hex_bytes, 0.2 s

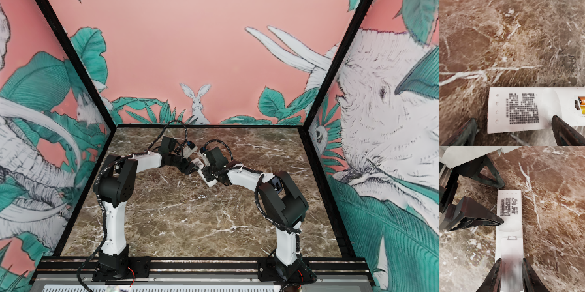R -51 805 514, -37 77 52, 82 0 58, 24. L -131 857 582, 65 69 30, 58 -20 -79, 83. Camera 880, 0 77 63, 100 0 0

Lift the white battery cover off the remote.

8008027F9800800800C9C8037FE8037FD7FC7F7137
